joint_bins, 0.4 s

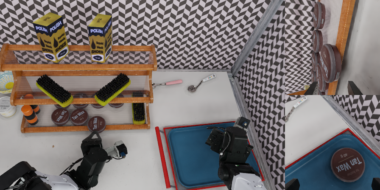R joints -7 75 31 4 18 15, 342 -404 109, 68 -41 -61, -52 -85 -1, 93. L joints -45 113 40 44 -38 62, 380 72 53, 92 -6 -40, -40 -14 -90, 39. Camera 9 -3 895, 55 -11 -83, -6 -99 9

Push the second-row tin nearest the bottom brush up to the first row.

122 134 127 134 128 128 255 128 128 128 128 128 128 110
